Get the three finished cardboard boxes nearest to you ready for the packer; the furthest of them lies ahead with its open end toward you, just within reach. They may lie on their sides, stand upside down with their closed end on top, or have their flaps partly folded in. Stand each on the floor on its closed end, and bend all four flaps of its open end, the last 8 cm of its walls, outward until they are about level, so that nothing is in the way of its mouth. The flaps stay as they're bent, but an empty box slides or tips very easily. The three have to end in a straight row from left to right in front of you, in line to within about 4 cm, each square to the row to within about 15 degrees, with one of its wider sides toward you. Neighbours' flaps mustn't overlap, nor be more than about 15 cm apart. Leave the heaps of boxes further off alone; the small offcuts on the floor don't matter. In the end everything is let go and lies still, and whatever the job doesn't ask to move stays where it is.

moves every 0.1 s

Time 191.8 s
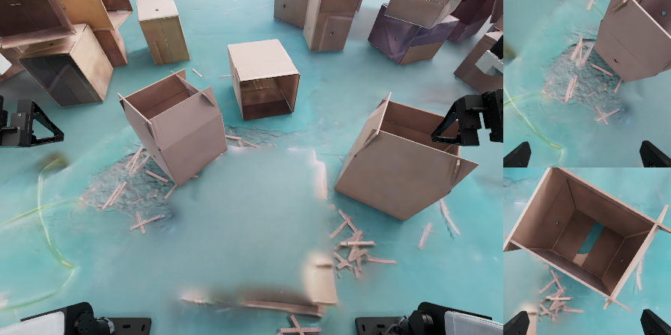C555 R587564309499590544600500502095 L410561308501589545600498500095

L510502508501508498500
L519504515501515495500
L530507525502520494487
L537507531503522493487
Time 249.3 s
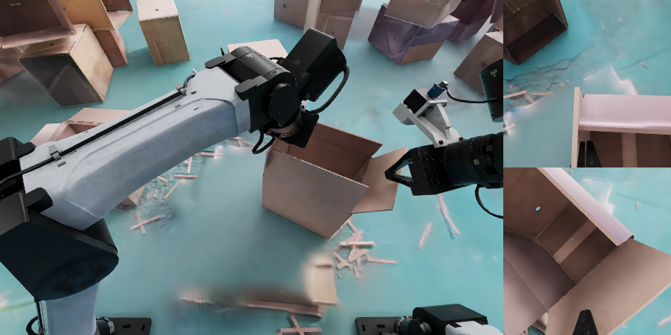C555 R561580300471587541594517530000 L521583333524580555587507452003

R526529481498497499500 L489507502489500486497
R519535485499496499500 L489508502489500486497
R513539488500495499500 L488508503489500486497
R510540490500496499500 L488508502489500486497
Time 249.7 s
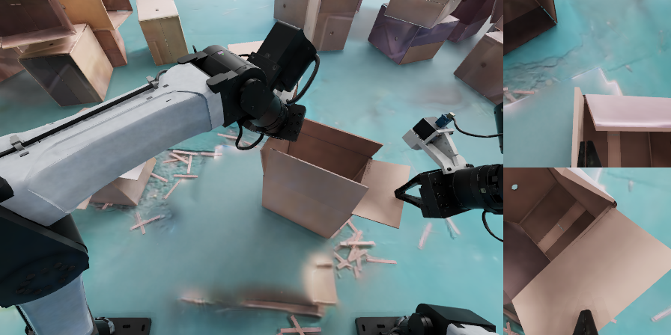C555 R568591295471587539594517531000 L519583334537579548587488452003

R496518500500497500500 L488509502489500486497
R482495510 L488509502489500486497
R475480516 L488509501490500486497
R473474521 L490509500490501486497
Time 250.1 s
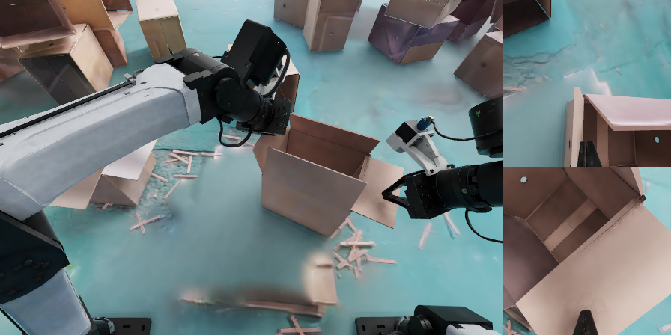C555 R562590297468587537591518537000 L516584336549576542584470455003

R476473522501505499500 L492509499490502485497
R478476520500506499500 L493509499490502485497
R477479521499507499500 L492509498490502485497
R476481521499507499500 L492509498491502485497
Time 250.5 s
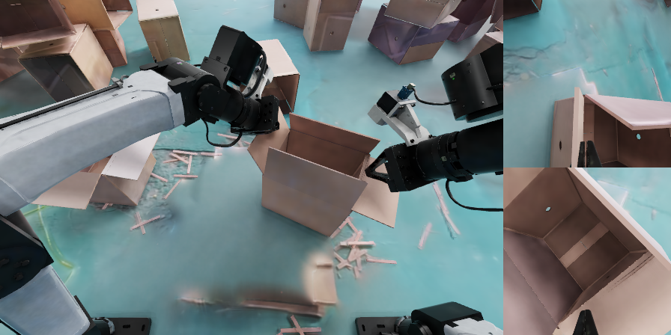C555 R552581304468586539591517538000 L515585337562570535578452459003

R475484520498507499500 L492509498491502486497
R476499519499507498500 L491510498491502485497
R477514519499507498500 L491510499490502483497
R484519516499506498500 L491509498492502486497
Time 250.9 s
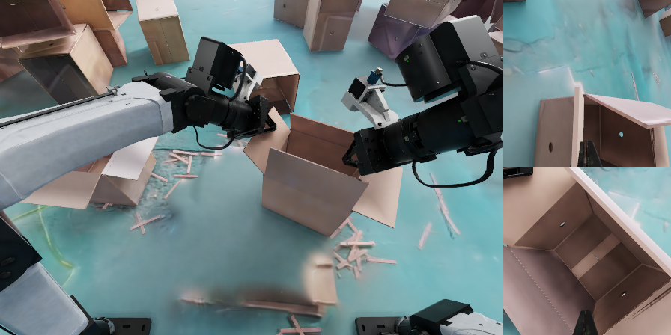C555 R542580309469587537591517537000 L513586338573561529568435465003

R486511501500506499500 L492509498493502487497
R486503484501505499500 L493509497493502487497
R484496471502504500500 L492509497493502487497
R486494465502505500500 L491509498493502486497
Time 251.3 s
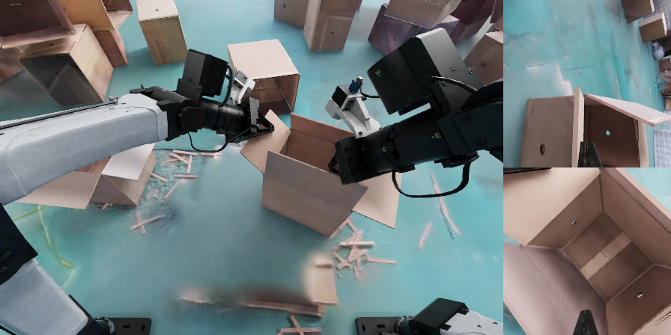C555 R535580304469587538591516538000 L512587339582552524557423470003

R486498461500506500500 L491510498492501486497
R489504462498506499500 L491510498492501486497
R491515464498507498500 L491510498492500486497
R493524466498507498500 L492511499491500485497
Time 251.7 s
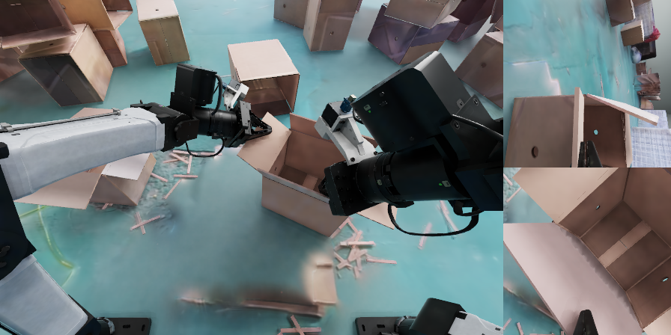C555 R528581292468587538591517539000 L511589339589540521544414476003

R494528469499507498500 L493511499491500486497
R497533479500507499500 L492512501491500485497
R499538487501508500500 L492513501490500484497
R500540492501507500500 L492513501490500484497
